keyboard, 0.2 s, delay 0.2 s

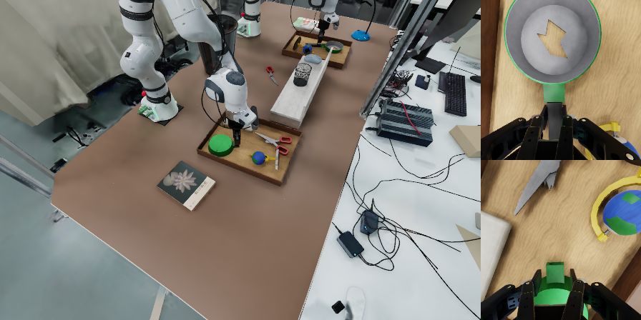R -27 822 688, -1 100 0, 8 0 -100, 48. L 565 835 1617, 0 100 0, -26 0 -97, 24. Camera 866, -1 82 57, 100 1 0

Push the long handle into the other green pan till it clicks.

R> d1 f5 x1 L> x24
